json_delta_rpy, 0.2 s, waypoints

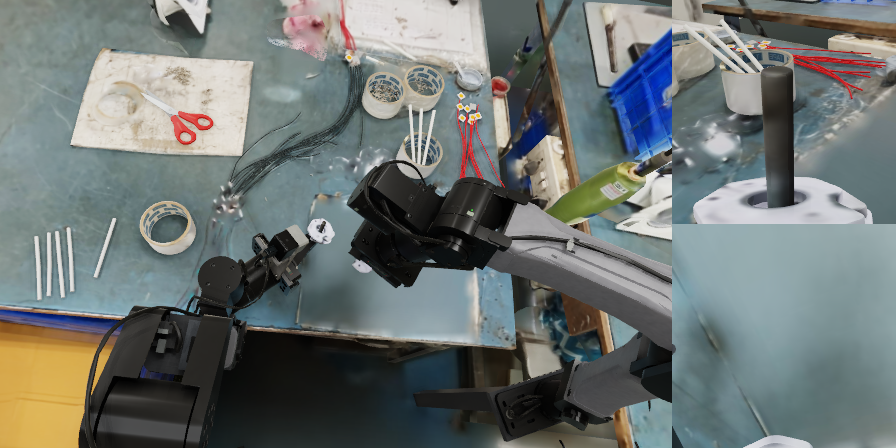R 291 -23 144, 21 17 -96, -69 -67 -27, 41. L 356 44 92, 39 -92 -5, -92 -39 -8, 7. Camera 128 152 744, 35 -22 -91, -26 -96 13

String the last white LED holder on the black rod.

{"right": {"position": {"x": 34.7, "y": 24.0, "z": 35.6}, "rotation": {"roll": 0.5, "pitch": -2.6, "yaw": -8.4}, "grip": 0.39}, "left": {"position": {"x": -0.1, "y": 0.0, "z": 0.2}, "rotation": {"roll": 0.1, "pitch": 0.0, "yaw": -0.1}, "grip": 0.00}}
